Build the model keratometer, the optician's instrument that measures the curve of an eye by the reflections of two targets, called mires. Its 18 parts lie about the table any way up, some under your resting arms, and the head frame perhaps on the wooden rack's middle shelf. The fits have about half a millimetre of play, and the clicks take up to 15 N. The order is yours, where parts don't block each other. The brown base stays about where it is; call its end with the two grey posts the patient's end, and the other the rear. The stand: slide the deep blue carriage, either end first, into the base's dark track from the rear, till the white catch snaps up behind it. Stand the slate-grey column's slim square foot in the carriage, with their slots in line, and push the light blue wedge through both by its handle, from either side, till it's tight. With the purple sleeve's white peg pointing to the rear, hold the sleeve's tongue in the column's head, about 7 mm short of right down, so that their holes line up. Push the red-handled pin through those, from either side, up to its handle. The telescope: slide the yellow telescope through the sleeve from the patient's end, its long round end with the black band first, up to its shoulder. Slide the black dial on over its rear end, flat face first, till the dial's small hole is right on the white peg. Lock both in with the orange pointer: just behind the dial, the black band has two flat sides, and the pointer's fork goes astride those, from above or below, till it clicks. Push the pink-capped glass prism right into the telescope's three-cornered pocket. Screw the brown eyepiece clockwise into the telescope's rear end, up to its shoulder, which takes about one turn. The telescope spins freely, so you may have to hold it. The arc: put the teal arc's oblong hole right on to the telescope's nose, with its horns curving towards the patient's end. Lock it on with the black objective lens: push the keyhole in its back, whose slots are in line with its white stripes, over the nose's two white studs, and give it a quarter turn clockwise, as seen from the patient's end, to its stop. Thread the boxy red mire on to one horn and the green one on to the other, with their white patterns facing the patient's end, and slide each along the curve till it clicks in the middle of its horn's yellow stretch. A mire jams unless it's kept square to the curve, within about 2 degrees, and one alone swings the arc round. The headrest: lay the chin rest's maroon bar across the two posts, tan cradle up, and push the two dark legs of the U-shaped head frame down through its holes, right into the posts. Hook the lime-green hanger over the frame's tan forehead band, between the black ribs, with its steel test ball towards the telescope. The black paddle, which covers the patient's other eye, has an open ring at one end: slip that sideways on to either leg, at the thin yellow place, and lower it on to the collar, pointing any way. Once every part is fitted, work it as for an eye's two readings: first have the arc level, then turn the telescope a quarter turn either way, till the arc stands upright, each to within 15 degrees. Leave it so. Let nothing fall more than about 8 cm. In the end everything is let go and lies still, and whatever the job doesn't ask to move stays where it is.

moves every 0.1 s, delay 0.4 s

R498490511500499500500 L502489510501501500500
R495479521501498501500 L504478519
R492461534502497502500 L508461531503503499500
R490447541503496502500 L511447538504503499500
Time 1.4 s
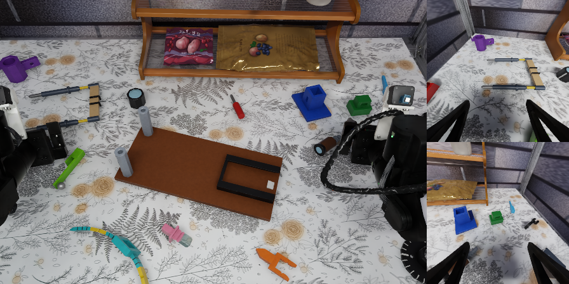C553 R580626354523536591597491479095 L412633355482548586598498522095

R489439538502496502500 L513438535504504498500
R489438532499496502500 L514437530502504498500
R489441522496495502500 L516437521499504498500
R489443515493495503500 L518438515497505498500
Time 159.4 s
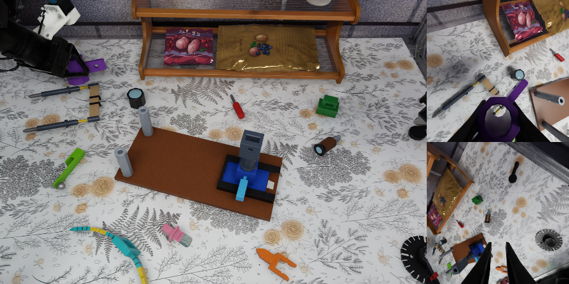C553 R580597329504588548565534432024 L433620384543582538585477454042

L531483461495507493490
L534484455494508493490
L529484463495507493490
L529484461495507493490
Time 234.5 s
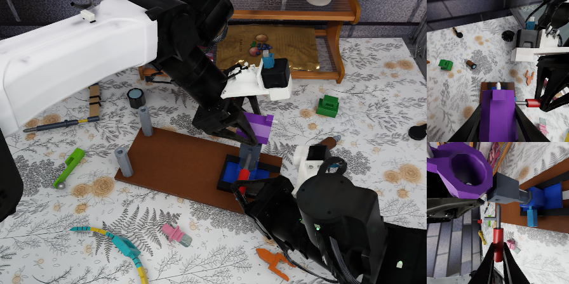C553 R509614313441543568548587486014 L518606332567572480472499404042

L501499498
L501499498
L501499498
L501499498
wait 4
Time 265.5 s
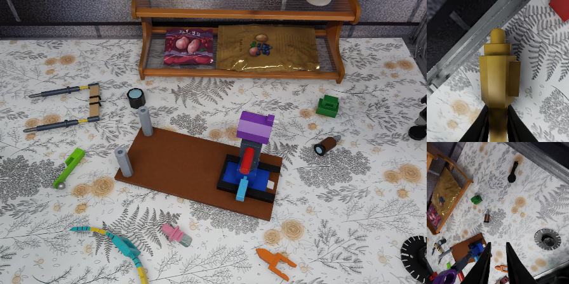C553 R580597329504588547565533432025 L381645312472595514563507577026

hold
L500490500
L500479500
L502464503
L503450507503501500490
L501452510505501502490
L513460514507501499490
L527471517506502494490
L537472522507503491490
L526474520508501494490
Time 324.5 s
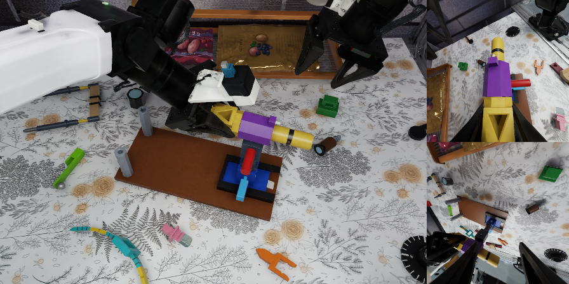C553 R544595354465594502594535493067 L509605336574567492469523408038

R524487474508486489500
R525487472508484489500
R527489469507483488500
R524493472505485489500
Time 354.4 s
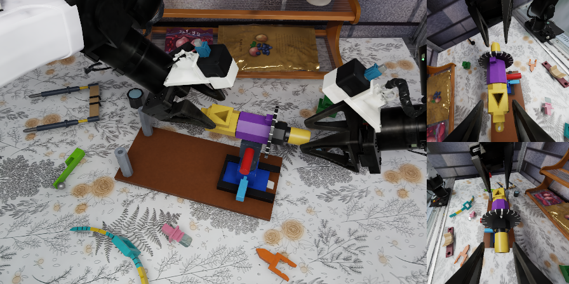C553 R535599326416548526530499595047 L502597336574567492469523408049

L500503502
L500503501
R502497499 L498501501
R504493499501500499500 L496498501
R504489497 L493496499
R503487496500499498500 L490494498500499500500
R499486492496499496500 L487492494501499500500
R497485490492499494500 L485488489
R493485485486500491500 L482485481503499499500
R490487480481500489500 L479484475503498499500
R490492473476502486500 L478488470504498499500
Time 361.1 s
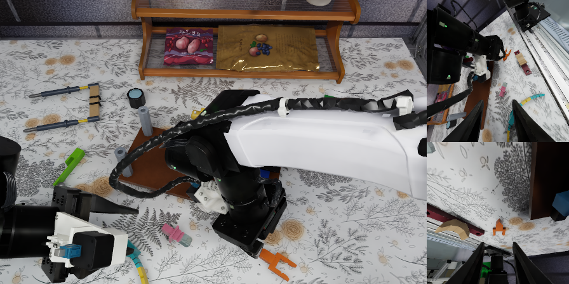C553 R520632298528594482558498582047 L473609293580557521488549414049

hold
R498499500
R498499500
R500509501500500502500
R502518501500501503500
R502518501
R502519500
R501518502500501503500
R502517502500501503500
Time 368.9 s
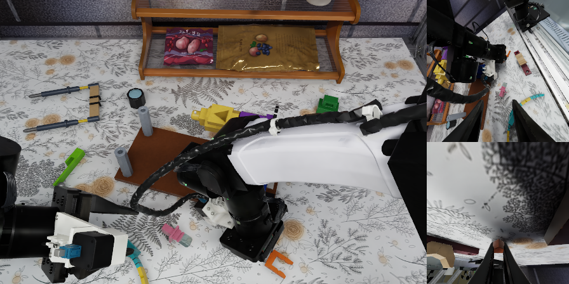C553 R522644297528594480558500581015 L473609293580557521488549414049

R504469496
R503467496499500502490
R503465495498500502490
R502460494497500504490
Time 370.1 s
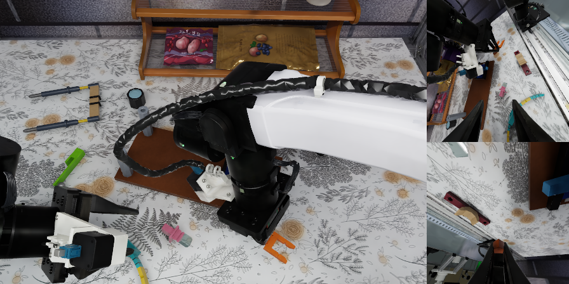C553 R519622297518596477558508581015 L473609293580557521488549414049

R503449495503496524490
R506449494505495525490
R509449493507495526490
R513454492509494526490
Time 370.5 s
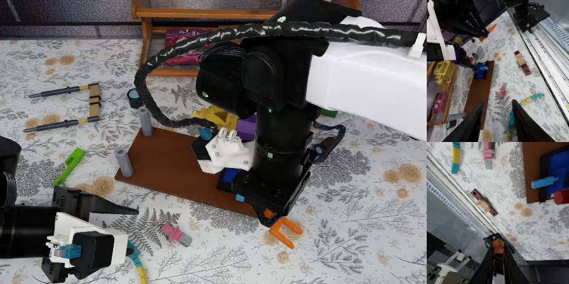C553 R519605297499597477556520581015 L473609293580557521488549414049

R515458493511494526490
R510468499514493525490
R504478506516493523490
R499485515518494521490
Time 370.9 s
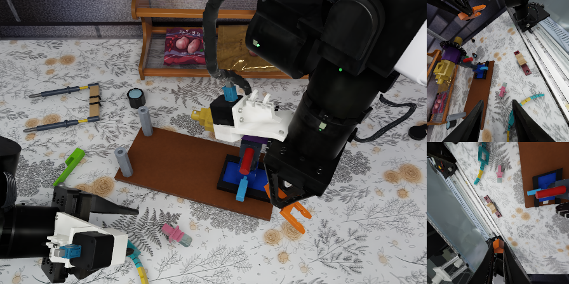C553 R521591297476596482549527583015 L473609293580557521488549414049

R496486521521494521490
R495487523522495519490
R494486522522495518490
R494486520520496515490
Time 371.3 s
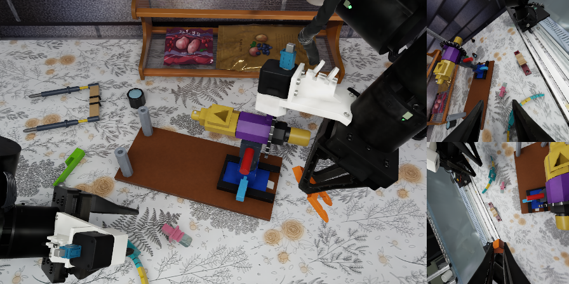C553 R526582297457590493542527587015 L473609293580557521488549414049

R494487515516496512490
R495488513514497510490
R496489511513497509490
R497489511513498509490
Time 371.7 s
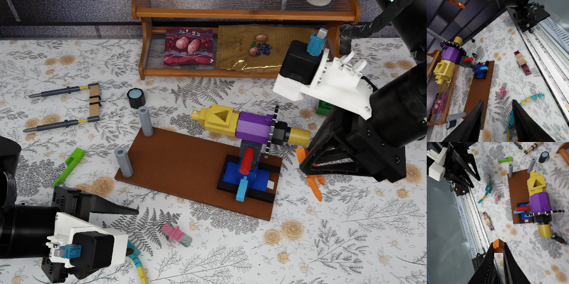C553 R527581303444583506537518591015 L473609293580557521488549414049

R498489511513498509490
R498489511514498509490
R498489508512498508490
R497489505510498507490
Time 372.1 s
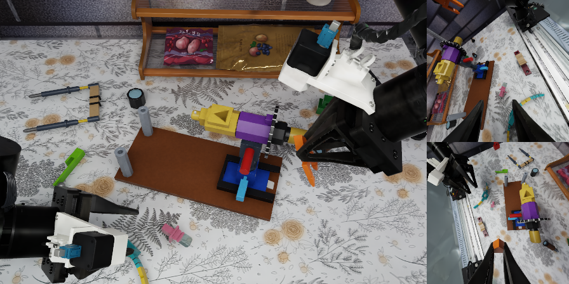C553 R526580307439578513535512593015 L473609293580557521488549414049

R496489503508498506490
R497490502506498505490
R498491501505498504490
R498492501505498503490
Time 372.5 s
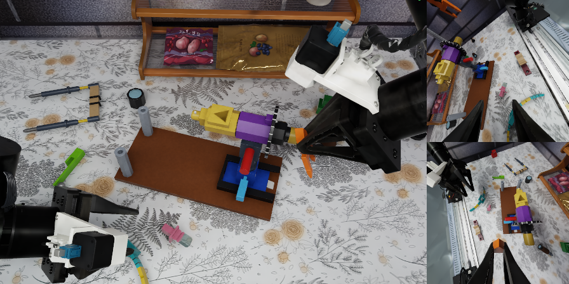C553 R527580310436574518535507593015 L473609293580557521488549414049

R498493500504499503490
R499495500503499502490
R499498500
hold
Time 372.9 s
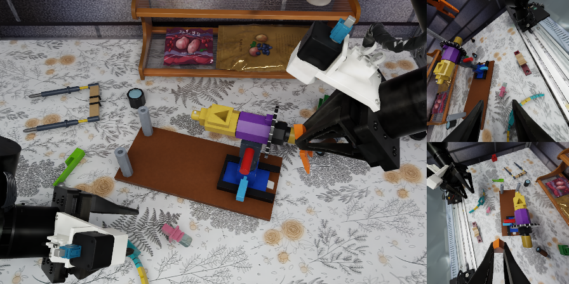C553 R526579310433572520534505594015 L473609293580557521488549414049

hold
R502500507504500503490
R503500513510500506490
R504498517513500507490
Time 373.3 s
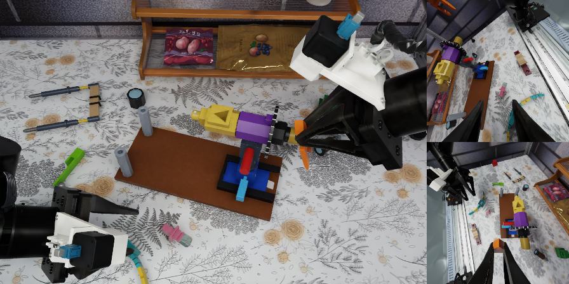C553 R525577310431569522532503595015 L473609293580557521488549414049

R502493517516499508490
R500489517516498509490
R500490516515498509490
R499491513513498508490
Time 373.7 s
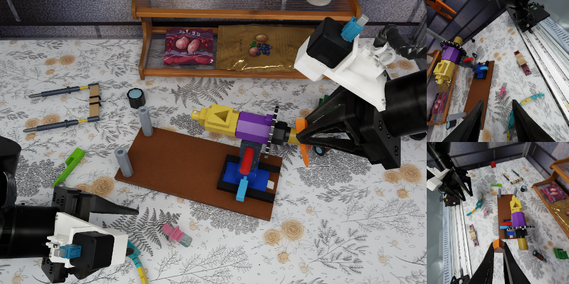C553 R527579312430567525533500594015 L473609293580557521488549414049

R499491512512498507490
R499490510511498507490
R500491509511498506490
R500492508510498506490
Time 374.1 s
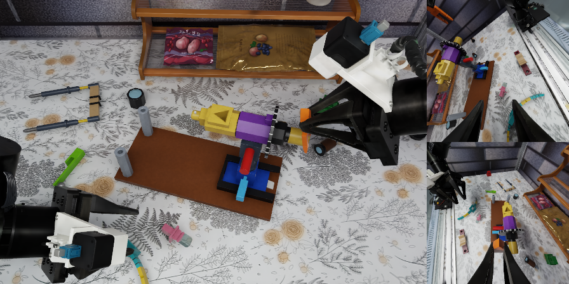C553 R528579317425557533534491594015 L473609293580557521488549414049

R499493507509498506490
R499493506508497506490
R500493505507497506490
R500494504507497505490
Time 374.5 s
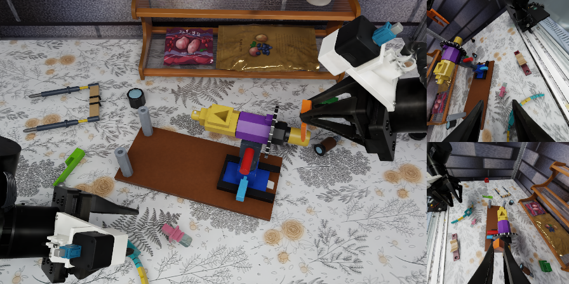C553 R528578320422550536534485593015 L473609293580557521488549414049

R499495504506497505490
R499496503505497505490
R499496503505497505490
R499498503504498505490
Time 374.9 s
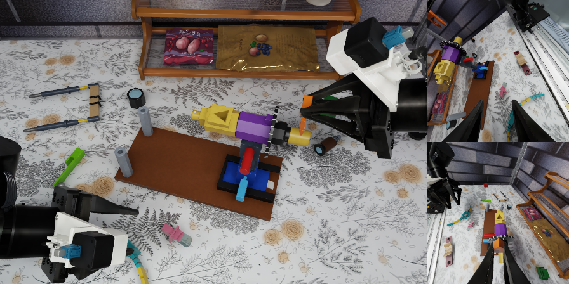C553 R529577322418543538533481592015 L473609293580557521488549414049

R498500503503498505490
R498501503502498504490
R499501503501498504490
R499502503500499503490
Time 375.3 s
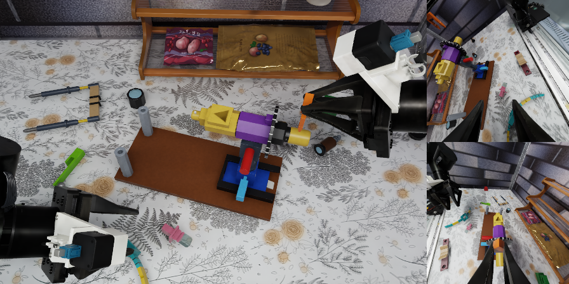C553 R529578323415537538532479592015 L473609293580557521488549414049

R499506503
R499508504
R500509504
R500509505
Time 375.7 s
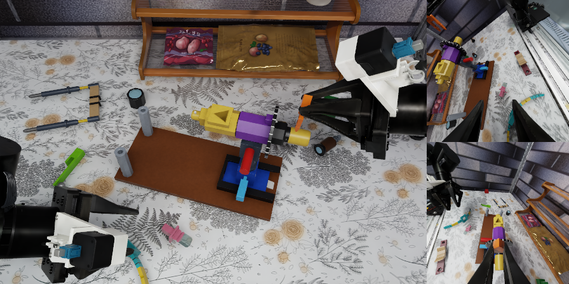C553 R529578323413533536530477593015 L473609293580557521488549414049

R501509505
R501509505
R501509505
R500510504
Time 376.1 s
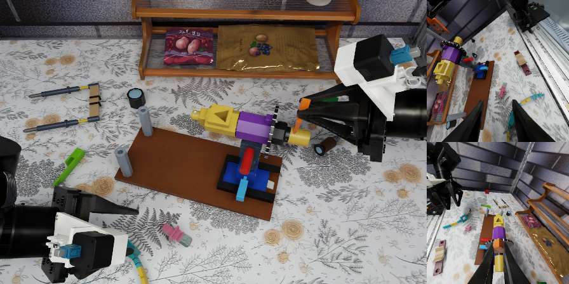C553 R528580323412532536529477593015 L473609293580557521488549414049

R500510504
R500508504
R500504504
R500502503
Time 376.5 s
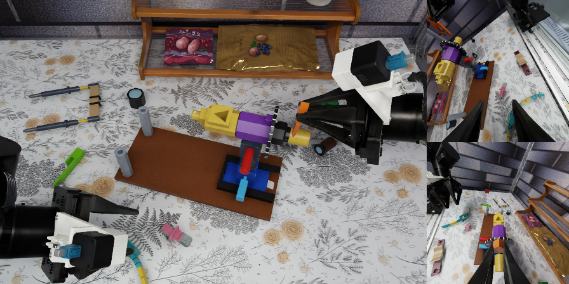C553 R529583324412532536530477593015 L473609293580557521488549414049

R500502503
R500502503
R501502502
R501502502
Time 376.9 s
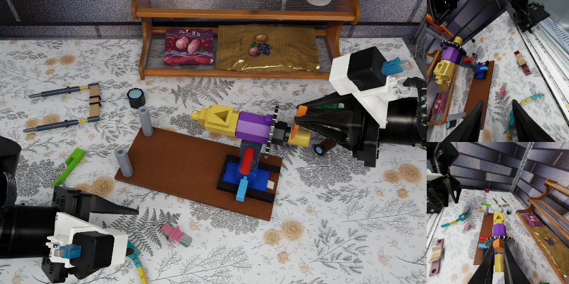C553 R529584324412532536530477593015 L473609293580557521488549414049

hold
hold
hold
hold
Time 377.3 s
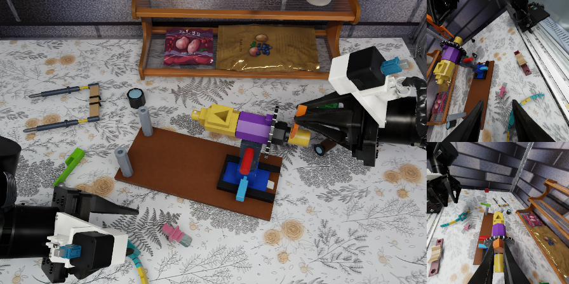C553 R529585325412532536530477593015 L473609293580557521488549414049

hold
hold
hold
R498502502499499499490
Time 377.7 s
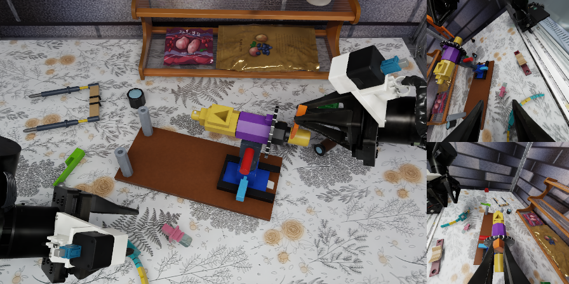C553 R529585325412532536530478593015 L473609293580557521488549414049

R497504504
R496504506499498498490
R495502506501497497490
R496497504502497497490
R497495502503498498490
R497495499503498498490
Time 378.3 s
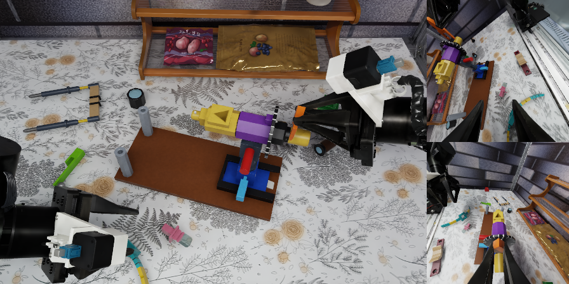C553 R529587326413534535530481593015 L473609293580557521488549414049

R497496499503498498490
R497496499503499499490
R498495499503499499490
R499496500
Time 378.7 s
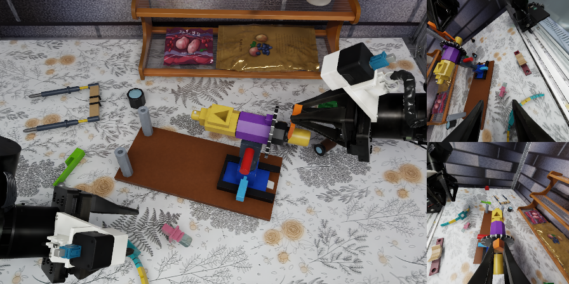C553 R528588327413535534529482594015 L473609293580557521488549414049

R500496501
R500497500
hold
hold
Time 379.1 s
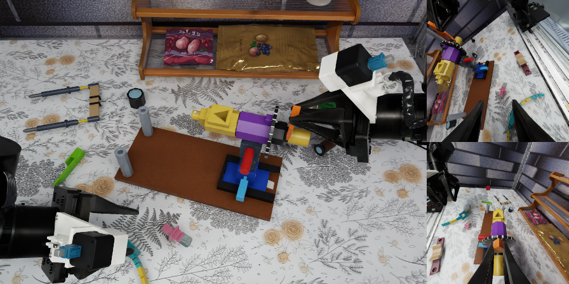C553 R528588327412535533528481594015 L473609293580557521488549414049

hold
hold
hold
hold
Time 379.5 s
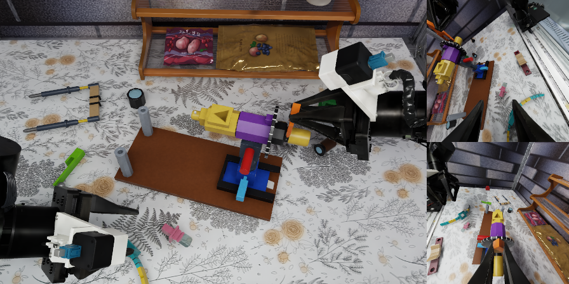C553 R528587327412535533527480594015 L473609293580557521488549414049

hold
hold
hold
R499502499500499500490
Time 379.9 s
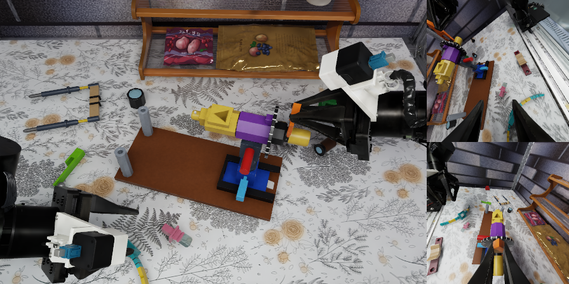C553 R528587327413535534528479594015 L473609293580557521488549414049

R499504499
R499504499
R499504499
R499504499
R499504499
R500504499
R500504499
R500503500
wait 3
R500502500
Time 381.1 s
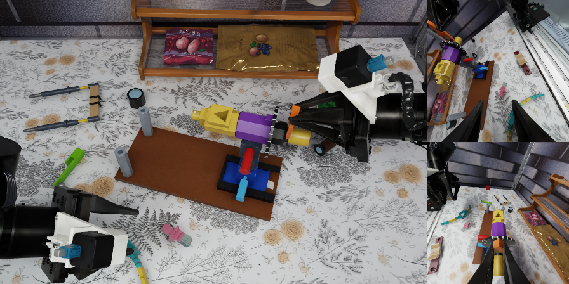C553 R528587327413536533527479594015 L473609293580557521488549414049

R500502500
R500503500500499501490
R499502501
R500504501
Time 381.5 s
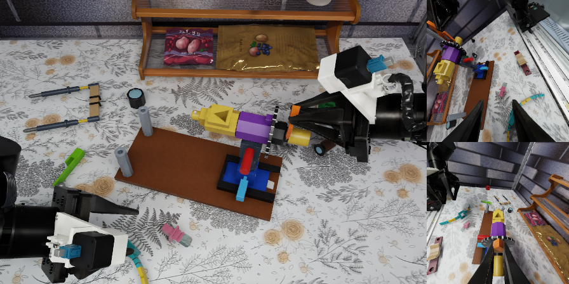C553 R527587327413535533527478594015 L473609293580557521488549414049

R501505501
R501504501
R502502502
R503501502
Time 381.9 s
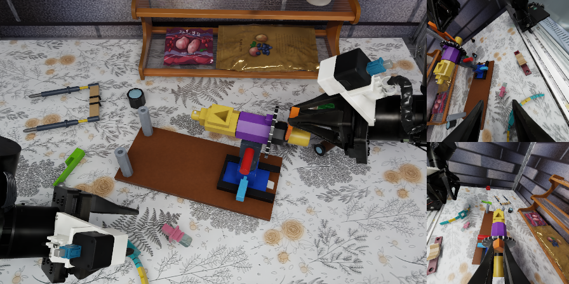C553 R527588327412535533527478594015 L473609293580557521488549414049

R504501501
R503501500499501500490
R501502499
R499502498
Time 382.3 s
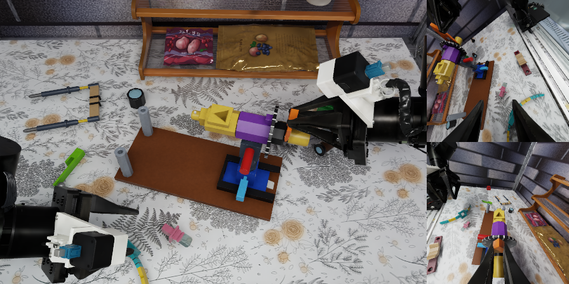C553 R527589327412534532526478594015 L473609293580557521488549414049

R498502498
R498500500
R498499501
R500499502
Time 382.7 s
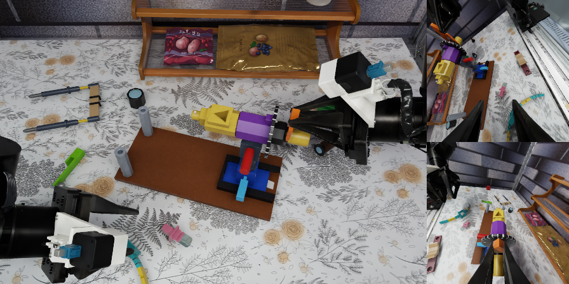C553 R528589327412534532526478594015 L473609293580557521488549414049

R502499503
R502499503
R502499503
R501499502
